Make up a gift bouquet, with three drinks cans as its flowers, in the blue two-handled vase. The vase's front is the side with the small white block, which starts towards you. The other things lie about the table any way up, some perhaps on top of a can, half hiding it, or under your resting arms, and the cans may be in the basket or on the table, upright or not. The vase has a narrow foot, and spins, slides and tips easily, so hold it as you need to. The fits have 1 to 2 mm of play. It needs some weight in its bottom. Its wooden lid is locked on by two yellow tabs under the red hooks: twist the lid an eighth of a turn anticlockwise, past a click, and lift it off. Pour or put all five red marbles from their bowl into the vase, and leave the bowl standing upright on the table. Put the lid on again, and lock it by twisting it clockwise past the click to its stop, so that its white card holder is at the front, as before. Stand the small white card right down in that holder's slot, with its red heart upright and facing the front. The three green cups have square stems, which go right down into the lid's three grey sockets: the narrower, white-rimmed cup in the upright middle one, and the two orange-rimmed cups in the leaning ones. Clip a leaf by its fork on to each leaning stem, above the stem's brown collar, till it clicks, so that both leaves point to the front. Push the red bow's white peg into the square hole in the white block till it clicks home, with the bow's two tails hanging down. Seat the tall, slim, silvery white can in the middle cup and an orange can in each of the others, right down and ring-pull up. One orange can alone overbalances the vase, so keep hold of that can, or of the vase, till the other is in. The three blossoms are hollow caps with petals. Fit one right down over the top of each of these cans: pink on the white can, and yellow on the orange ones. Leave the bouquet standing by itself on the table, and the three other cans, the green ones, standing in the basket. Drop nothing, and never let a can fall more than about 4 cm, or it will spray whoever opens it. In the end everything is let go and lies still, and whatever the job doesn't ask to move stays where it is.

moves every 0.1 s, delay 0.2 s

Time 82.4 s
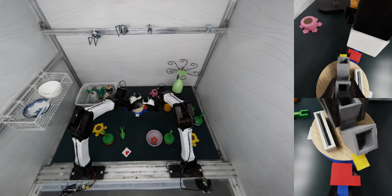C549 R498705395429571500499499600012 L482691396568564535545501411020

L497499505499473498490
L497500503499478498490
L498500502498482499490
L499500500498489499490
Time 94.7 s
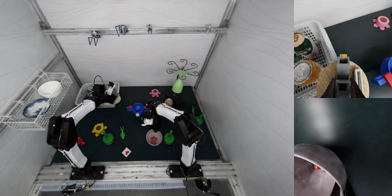C549 R514709349497598482523518596005 L435678408530565570592500460020

R500491500
R500483500
R498477502502502501495
R496474502502504501495
R494470509504508501495
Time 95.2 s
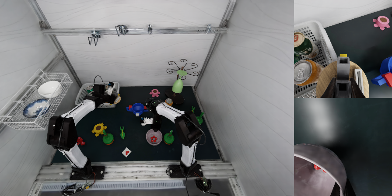C549 R513705349497599483522517596005 L435678408530565570592500460020

R492467516506512501495
R485466526509517503495
R480468533511521505495
R479465543514524506495
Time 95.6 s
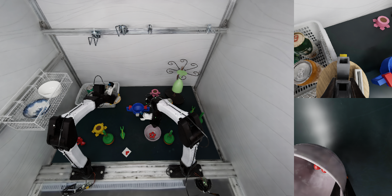C549 R510694355492599491531511594005 L435678408530565570592500460020

R478463551517525507495
R480464560519525506495
R482468566519525506495
R484476571519524505495
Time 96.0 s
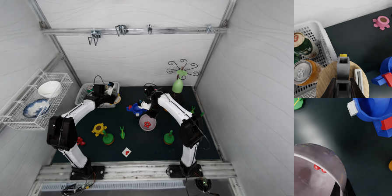C549 R504677368483598511550499586005 L435678408530565570592500460020

R486479574520523505495
R487484578521521506495
R486485584523521507495
R483490587524519508495
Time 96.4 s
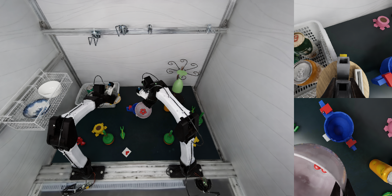C549 R499668385483594530566489574005 L435678408530565570592500460020

R479494589524518509495
R479499580522515509495
R479501573520514509495
R483501559517511507495
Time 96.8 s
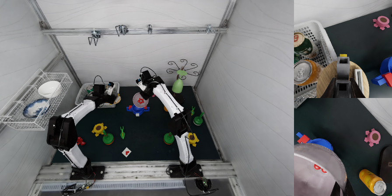C549 R494667404483587546577482562005 L435678408530565570592500460020

R485498550515508507495
R489496538513506506495
R492494531512505505495
R494493528512505504495
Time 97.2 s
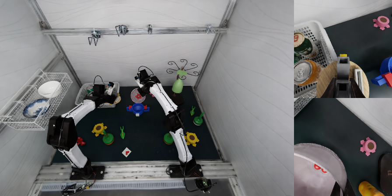C549 R491670413484584551580481557005 L435678408530565570592500460020

R494493528512505504495
R493493528511504505495
R493494527511504505495
R493494525510504505495
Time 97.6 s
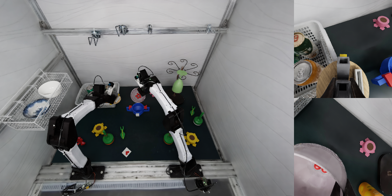C549 R491669414484584552581480556005 L435678408530565570592500460020

R493494522510503504495
R493494518508502504495
R494494513506500503495
R495496509504500502495
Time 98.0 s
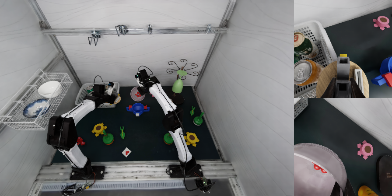C549 R490669418485581557583479552005 L435678408530565570592500460020

R497496505503500502495
R498494503
R498493501
R500495499
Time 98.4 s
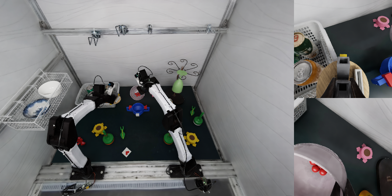C549 R489670421483579559583479551005 L435678408530565570592500460020

R501497498
R501497497
R501497497
R501496497
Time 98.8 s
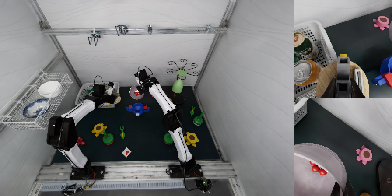C549 R489669421483578560583479551005 L435678408530565570592500460020

R501494498
R500492499
R500491499
R500491499
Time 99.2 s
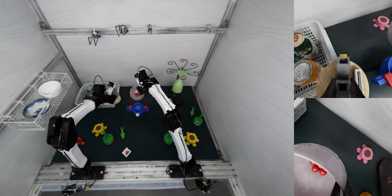C549 R489671421484579559583479551005 L435678408530565570592500460020

R500491499
R500491499
R500492499
R500493499
R500496499
hold
